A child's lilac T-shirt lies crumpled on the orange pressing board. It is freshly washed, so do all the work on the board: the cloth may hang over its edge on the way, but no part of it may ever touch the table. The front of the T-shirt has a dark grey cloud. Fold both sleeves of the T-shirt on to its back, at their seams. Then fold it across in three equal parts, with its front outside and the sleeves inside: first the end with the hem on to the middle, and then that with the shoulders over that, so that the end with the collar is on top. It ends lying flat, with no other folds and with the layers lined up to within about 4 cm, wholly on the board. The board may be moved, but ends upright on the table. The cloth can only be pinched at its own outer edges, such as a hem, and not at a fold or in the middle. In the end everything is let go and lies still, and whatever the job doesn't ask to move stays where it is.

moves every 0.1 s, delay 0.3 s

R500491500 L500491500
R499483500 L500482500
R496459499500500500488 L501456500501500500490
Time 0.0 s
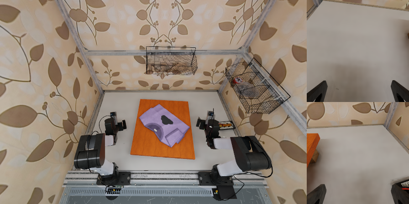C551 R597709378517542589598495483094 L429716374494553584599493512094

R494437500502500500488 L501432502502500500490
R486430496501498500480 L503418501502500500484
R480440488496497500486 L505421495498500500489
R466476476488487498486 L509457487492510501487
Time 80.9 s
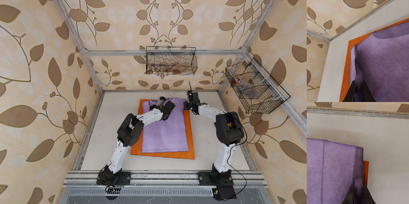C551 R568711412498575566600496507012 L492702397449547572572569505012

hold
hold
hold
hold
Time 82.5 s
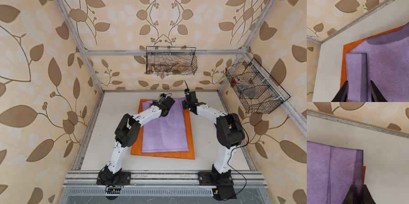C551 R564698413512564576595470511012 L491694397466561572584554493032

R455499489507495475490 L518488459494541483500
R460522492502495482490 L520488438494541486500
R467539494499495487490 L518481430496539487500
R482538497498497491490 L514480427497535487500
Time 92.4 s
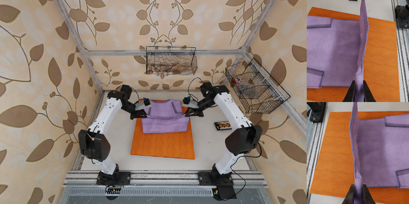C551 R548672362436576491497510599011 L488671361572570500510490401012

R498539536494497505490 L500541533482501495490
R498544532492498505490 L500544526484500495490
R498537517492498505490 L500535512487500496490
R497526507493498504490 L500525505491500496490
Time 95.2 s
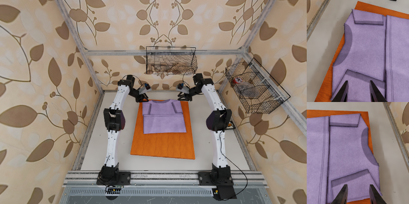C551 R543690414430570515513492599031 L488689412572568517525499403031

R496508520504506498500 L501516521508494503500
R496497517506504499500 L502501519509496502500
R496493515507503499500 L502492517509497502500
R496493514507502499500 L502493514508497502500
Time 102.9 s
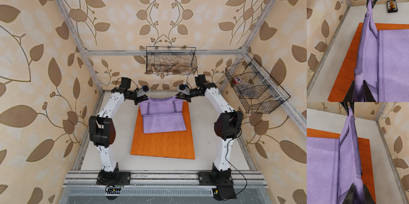C551 R537672397416552515503477597011 L488671394578554533524523406012

R507514445525493501490 L510510440526513499490
R506519449526493500490 L510514444527512500490
R505524455527493500490 L508522452528511501490
R503531459526493499490 L507529458528510502490
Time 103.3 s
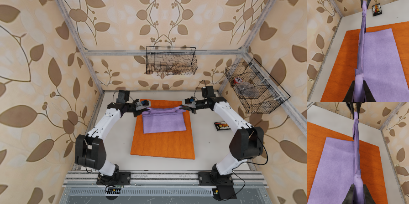C551 R540672373414547517497461592011 L491672370581549533514538409012

R501538471525494498490 L506537471527509503490
R500543481525494497490 L506540481526508504490
R500533495522496497490 L505529494523506503490
R501522504520498497490 L505517502521505501490
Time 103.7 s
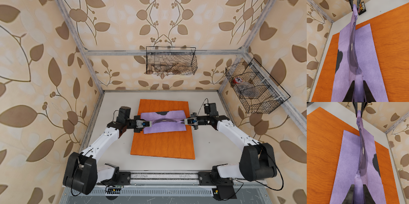C551 R542686355413545519491447584011 L493685351582547531502552415012

R501506511516499498521 L505500507517503499521
R501502510511500498521 L504497506512503498521
R502499507507501499517 L504494503509502498517
R502499505505501499500 L503494501507502498500
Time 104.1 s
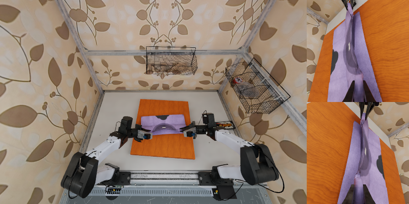C551 R542699350413543521485434574014 L494698347581547534494565424015

R502500503503502499500 L503495500506502498500
R502501503 L503496499505503498500
R502501502 L503496499504502498500
R502500502 L503496499503502498500
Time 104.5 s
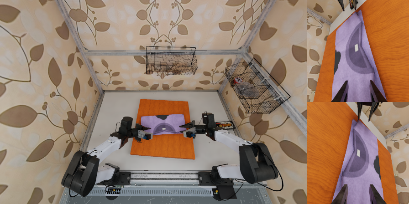C551 R542698351412542523485431570031 L494698348581546536494568426031

R502497499 L502494496
R502494496 L501492493
R503493490 L500492488
R503494486 L499494484
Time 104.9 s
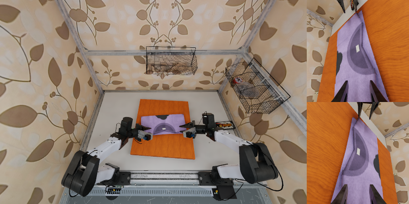C551 R542699352413543524485430570031 L494697348582544537494570429031

R505486479 L497488478
R505477476 L496480474496500501500
R506467480493503499500 L495471479491497502500
R507463485487506498500 L493467486485494502500
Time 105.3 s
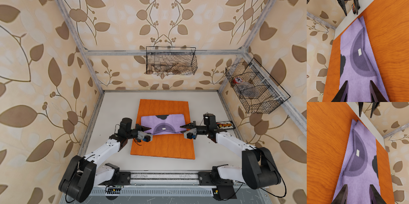C551 R543696349413542526485428568031 L495694345583541537494573432031

R511467493477511497500 L488471496475488503500
R516473495470516496500 L482480497468485504500
R525482494464519495500 L473490495462482505500
R532487493461521495500 L465495495459481506500
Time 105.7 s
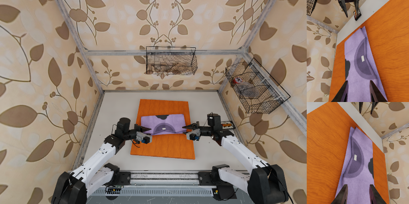C551 R545684344414544527487431572031 L495680340583542536495571429031

R540490493460523495500 L457499493457481506500
R543494490459522495500 L453500489457482504500
R547498487459521495500 L451501484458484502500
R549499485461519496500 L451501480460486501500
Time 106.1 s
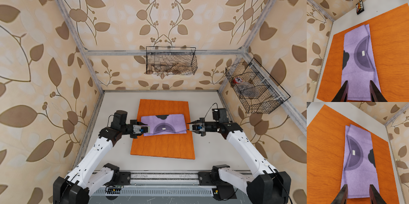C551 R552677346421554528498452587031 L488675342577553536506551414031

R539500484468514497500 L462502478467491500500
R528501482475509499500 L473501477474495499500
R513499483484504500500 L488500477482499498500
R505497486490501500500 L496497482489501497500
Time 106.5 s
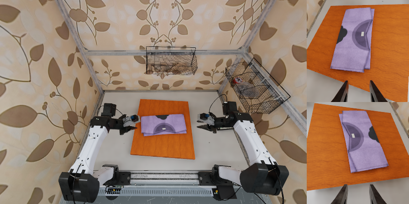C551 R570676347432569525522487597031 L469675344567568530526515405031

R502496491494500500500 L501495486493501497500
R501495495496500501500 L501494491495501497500
R501495496497500501500 L501494493496500497500
R501495497 L501494494496500497500
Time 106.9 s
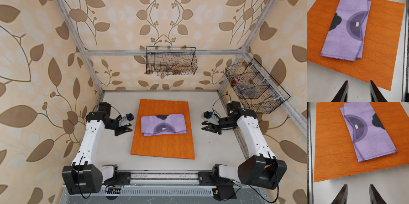C551 R572677344434572518524497597031 L466676340567571522527505404031

R501496498 L501495495497499498500
R500498498 L500497496497499499500
L500499498
hold
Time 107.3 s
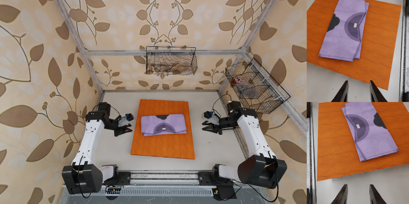C551 R573677343434573517524500597031 L466675339568570520527502404031

hold
hold
hold
hold
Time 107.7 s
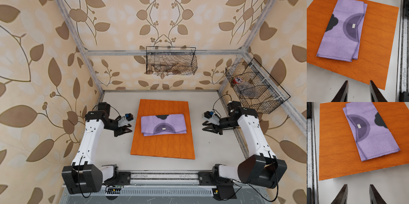C551 R573677343433573516524501597031 L466674338568570519527501404031

hold
hold
hold
hold
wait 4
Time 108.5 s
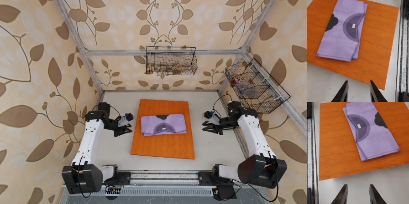C551 R573677343433573516524501597031 L466675338568570519527500404031

hold
hold
hold
hold
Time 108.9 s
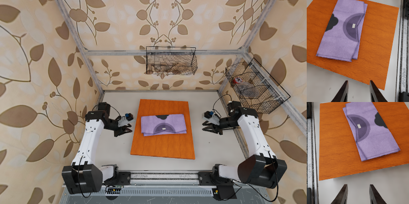C551 R573677343433573516524501597031 L466675338568570519527500404031

done
